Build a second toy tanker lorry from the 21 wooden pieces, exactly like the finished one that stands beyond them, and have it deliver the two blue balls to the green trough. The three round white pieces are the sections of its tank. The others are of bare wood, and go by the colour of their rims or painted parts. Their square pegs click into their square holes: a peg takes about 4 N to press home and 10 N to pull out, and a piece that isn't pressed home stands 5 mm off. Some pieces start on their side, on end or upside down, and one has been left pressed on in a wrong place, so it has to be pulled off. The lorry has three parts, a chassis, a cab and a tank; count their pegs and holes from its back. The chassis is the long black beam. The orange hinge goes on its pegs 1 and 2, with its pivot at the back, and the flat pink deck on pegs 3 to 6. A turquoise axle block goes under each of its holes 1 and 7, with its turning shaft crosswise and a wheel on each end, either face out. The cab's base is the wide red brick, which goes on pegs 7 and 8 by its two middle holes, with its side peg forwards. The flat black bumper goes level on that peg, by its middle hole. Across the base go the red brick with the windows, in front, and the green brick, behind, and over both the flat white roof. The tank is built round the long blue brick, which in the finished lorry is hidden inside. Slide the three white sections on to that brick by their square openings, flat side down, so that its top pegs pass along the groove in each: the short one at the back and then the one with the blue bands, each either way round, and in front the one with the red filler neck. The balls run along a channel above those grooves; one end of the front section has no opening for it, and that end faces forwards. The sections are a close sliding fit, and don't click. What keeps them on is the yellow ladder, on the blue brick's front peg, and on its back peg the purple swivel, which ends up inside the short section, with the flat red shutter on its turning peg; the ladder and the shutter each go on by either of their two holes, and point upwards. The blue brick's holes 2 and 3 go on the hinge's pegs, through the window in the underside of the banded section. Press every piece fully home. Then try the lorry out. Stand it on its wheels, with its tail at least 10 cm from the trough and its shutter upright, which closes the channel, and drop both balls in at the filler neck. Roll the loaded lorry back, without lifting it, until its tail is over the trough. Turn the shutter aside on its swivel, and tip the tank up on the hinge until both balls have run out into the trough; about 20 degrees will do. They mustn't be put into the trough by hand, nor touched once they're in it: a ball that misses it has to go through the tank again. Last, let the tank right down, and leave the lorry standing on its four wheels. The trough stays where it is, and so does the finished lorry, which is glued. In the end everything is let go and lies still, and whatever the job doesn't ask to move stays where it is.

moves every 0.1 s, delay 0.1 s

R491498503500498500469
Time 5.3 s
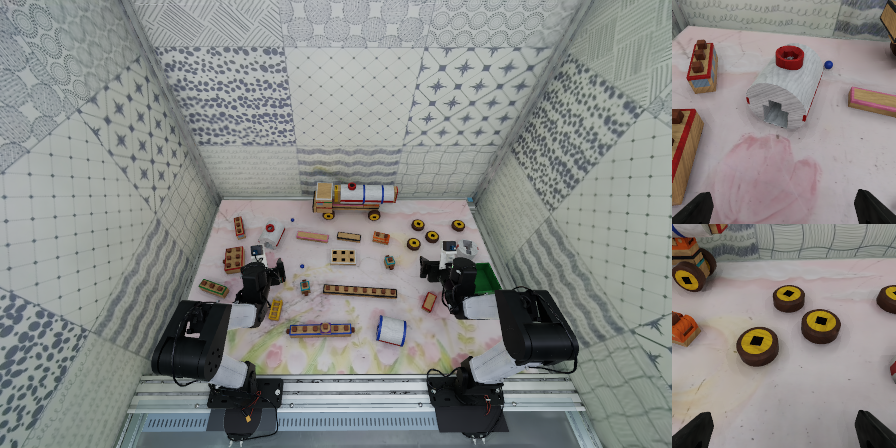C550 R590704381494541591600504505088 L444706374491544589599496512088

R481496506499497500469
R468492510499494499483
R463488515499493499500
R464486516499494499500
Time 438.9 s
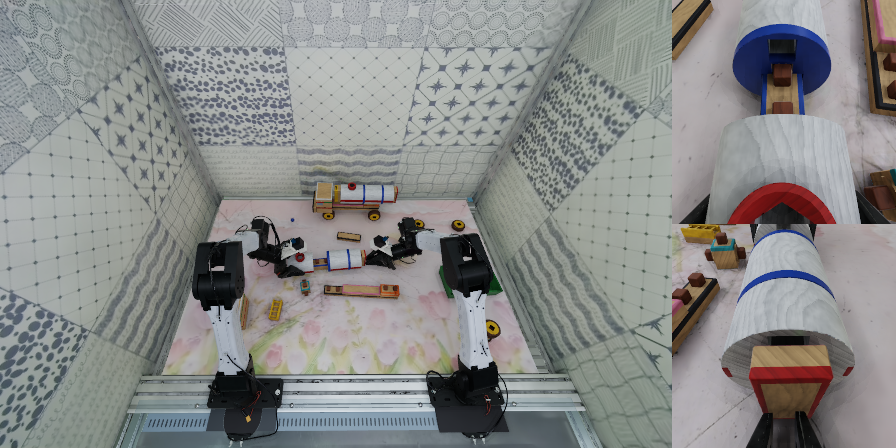C550 R531717383409541492492500600013 L475716378577563507511498401076

R500502499 L522500504503499500490
R500502499 L523500504503500499490
R500502499 L524500503503502500490
R500502499 L524501503503502501490
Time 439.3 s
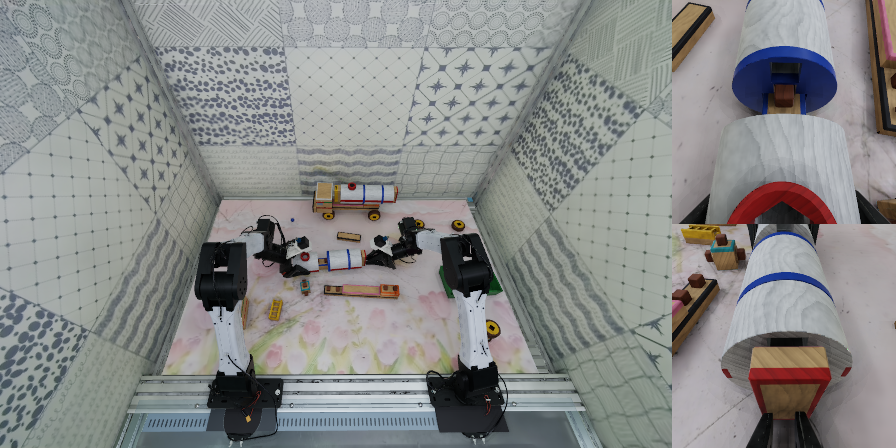C550 R531717383409541493492500600013 L480716378577563508512498401076

R500502499 L518500503503502501490
R500502499 L517501504502500502490
R500502499 L516501504
R500502499 L518501504502499502490
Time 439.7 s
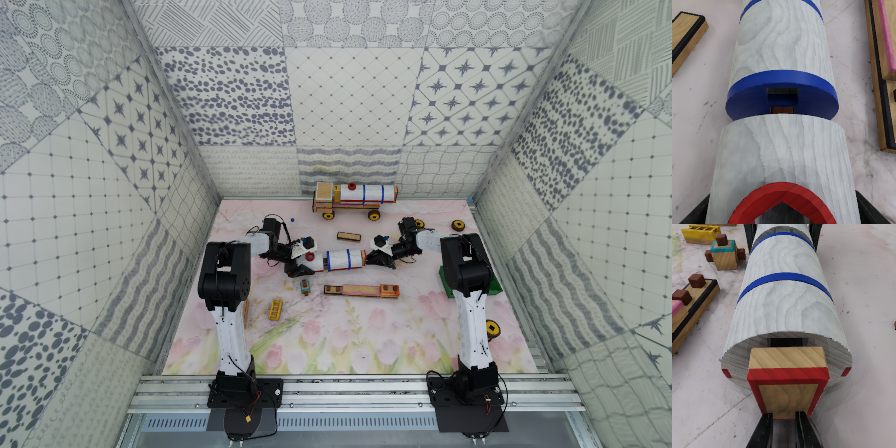C550 R531717383409540493492500600013 L483716379577563507511498401076

R500502499 L515501504503499502490
R500502499 L514501504503499502490
R500502499 L513501504503499501490
R500502499 L514501504503499501490
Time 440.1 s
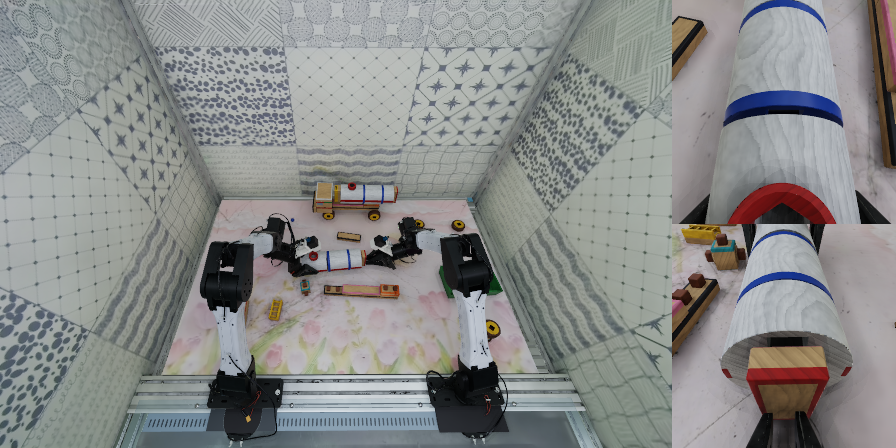C550 R531717383409540492492500600013 L486716379577563507512497401076

L514501503503499500490
L512501503503499500490
L510501503503499501490
L510501503503499501490
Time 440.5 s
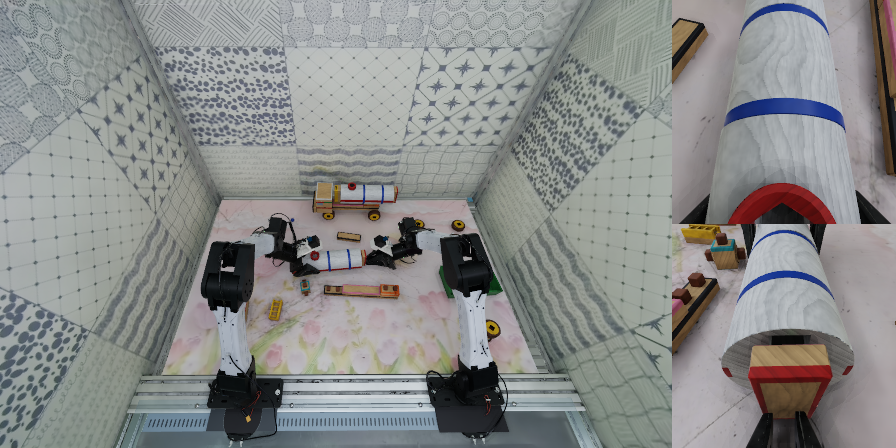C550 R531717383409541492492500600013 L487716379577563507512497401076

L510501503504500501490
L510501503504500501490
L510501502504500501490
L510501503504500501490
L510501503504500501490
L510501502504500501490
L510501502504500501490
L510501503504500501490
L510501503504500501490
L510501502503500501490
L507501502
L504501501501500500490
L501501501
L501500501
L501500501501500500514
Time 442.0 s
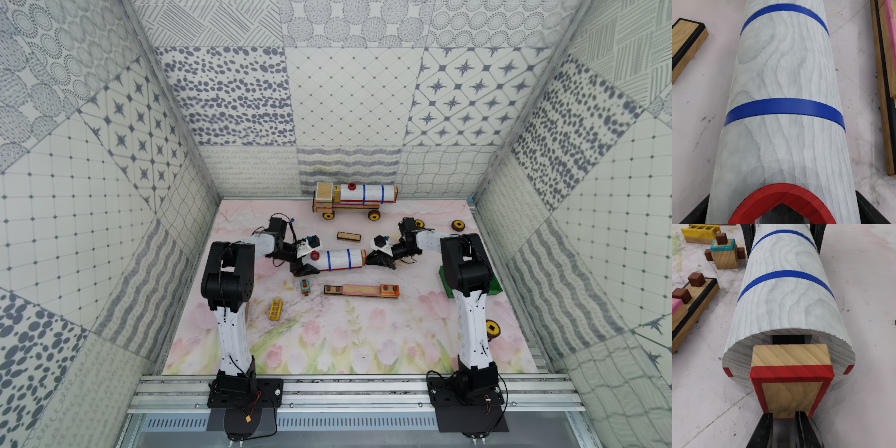C550 R532717383409541492492500600013 L487716379577563508513497401076

L501500501501500500512
L501500501501500500511
L501497504
L502494507505500500500
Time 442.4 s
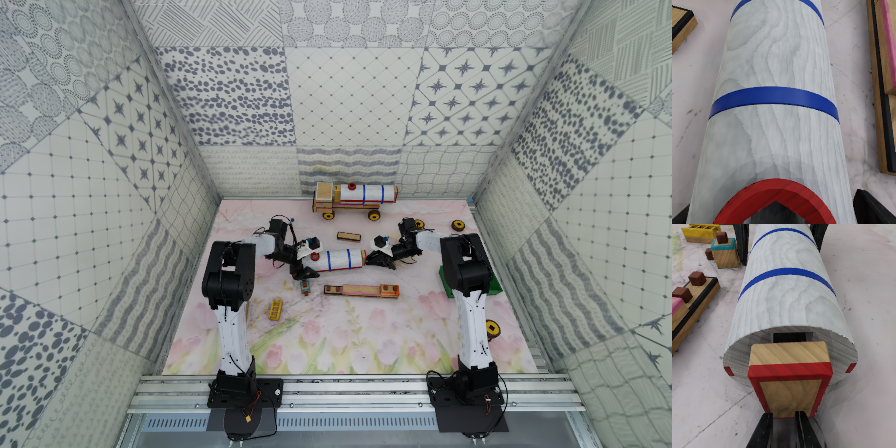C550 R532718382409541492492501600013 L487718377577564505512492401086

L502494507505500500500
L502494507505500499500
L502494505504500499500
L501494504503500499500
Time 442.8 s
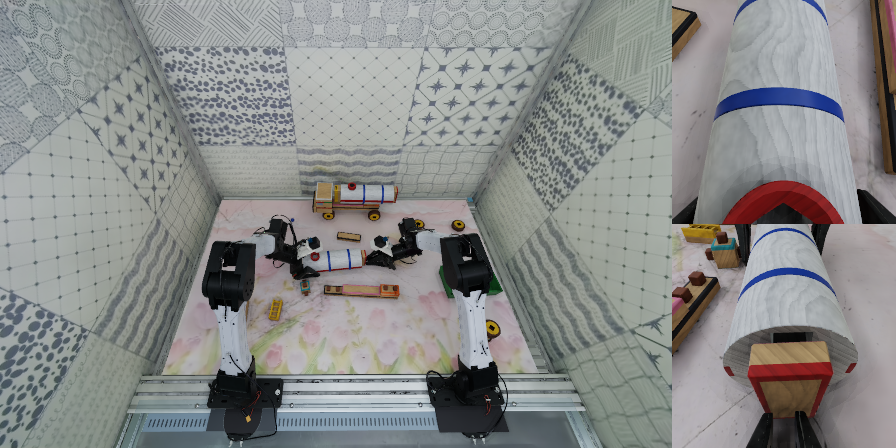C550 R532718382409541492492501600013 L487718379577564506513495401086

L501495502
L501495501
L501495500
L501495500
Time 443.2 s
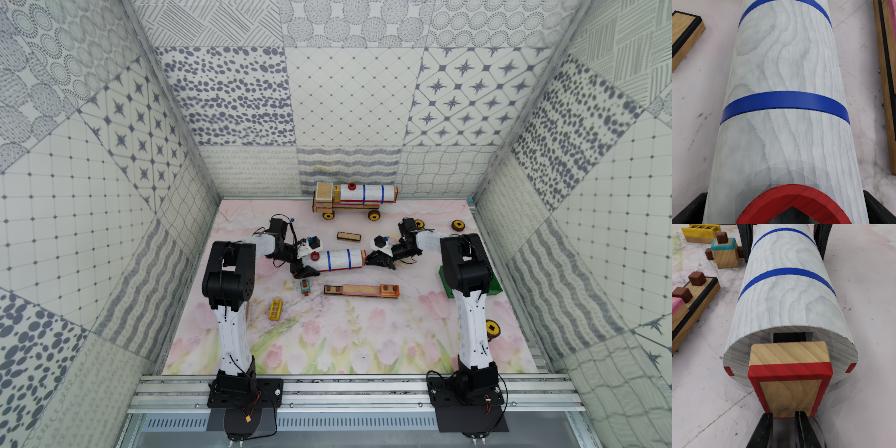C550 R532718382409541492492501600013 L487718379577564507513496401086

L500496500
L500496500
L500497500
hold
hold
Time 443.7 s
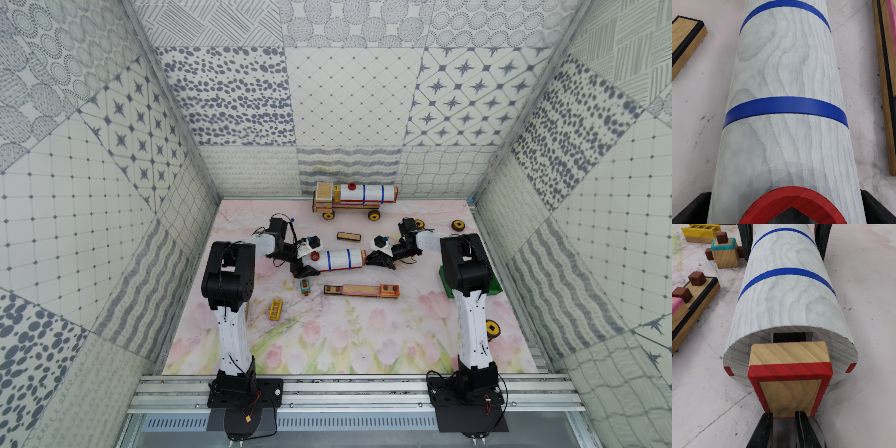C550 R532718382409541492492501600013 L487717379577564508512497401086

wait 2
L496491499501499500500
L492483499502498500500
L486472498503497500500
L482466498504497500500
